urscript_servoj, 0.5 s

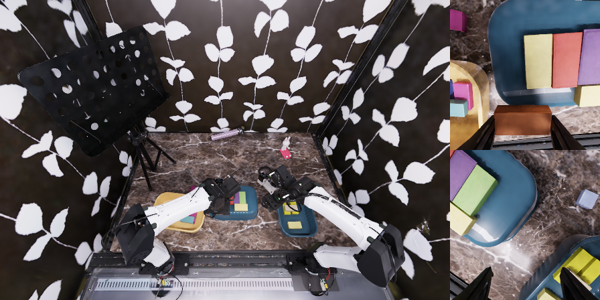R joints 34 75 59 -55 -3 -3, 230 -141 125, 23 22 -95, 61 -79 -3, 73. L joints -52 86 66 -60 -8 -47, 197 87 103, 18 -3 -98, -8 -100 2, 62. Camera -101 71 899, 62 -2 -78, -1 -100 2
servoj([0.5870, 1.3154, 1.0233, -0.9523, -0.0495, -0.0597]) # right
rq_move(58) # right
servoj([-0.9036, 1.5086, 1.1564, -1.0530, -0.1425, -0.8202]) # left
rq_move(89) # left

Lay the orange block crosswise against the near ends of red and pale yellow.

servoj([0.2200, 1.0437, 0.7415, -0.8663, 0.0476, 0.1993]) # right
rq_move(55) # right
servoj([-0.9736, 1.6355, 1.2461, -1.0386, -0.1837, -0.9625]) # left
rq_move(117) # left
